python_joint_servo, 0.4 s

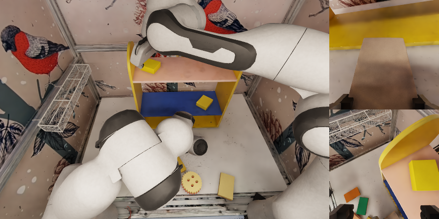R joints -28 15 31 -77 -4 109 35, 465 137 543, 17 30 -94, 87 -50 0, 77. L joints -33 37 37 -129 53 164 -64, 377 -27 52, 56 16 -81, 6 -99 -16, 57. Camera -88 73 894, 64 0 -77, -1 -100 -1
right.servo_j([-0.492, 0.253, 0.533, -1.341, -0.062, 1.903, 0.606])
right.gripper.move(0.077)
left.servo_j([-0.573, 0.640, 0.654, -2.247, 0.930, 2.855, -1.125])
left.gripper.move(0.057)

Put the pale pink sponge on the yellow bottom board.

right.gripper.move(0.078)
left.servo_j([-0.586, 0.622, 0.734, -2.295, 1.248, 2.781, -1.518])
left.gripper.move(0.054)
